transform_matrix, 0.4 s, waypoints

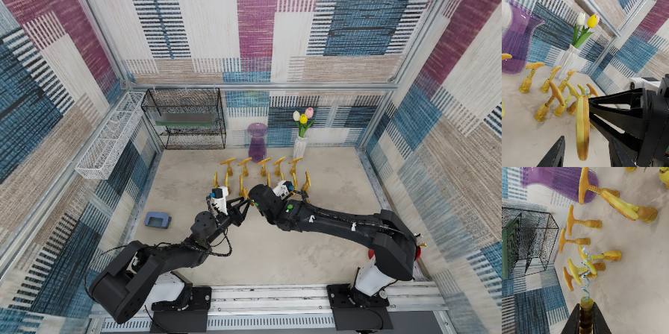R 325 33 193, 81 24 -53, -42 -39 -82, 10. L 284 83 195, 72 -70 -1, -57 -60 56, 38. Camera -113 60 883, 63 0 -78, -1 -100 -1
right matrix: 0.405 -0.424 0.810 0.325 -0.889 -0.387 0.242 0.033 0.211 -0.819 -0.534 0.193; gripper: 0.010
left matrix: 0.397 -0.573 0.716 0.284 0.391 -0.600 -0.698 0.083 0.830 0.558 -0.014 0.195; gripper: 0.038

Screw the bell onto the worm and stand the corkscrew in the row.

right matrix: 0.394 -0.415 0.820 0.327 -0.895 -0.377 0.239 0.034 0.210 -0.828 -0.520 0.196; gripper: 0.000
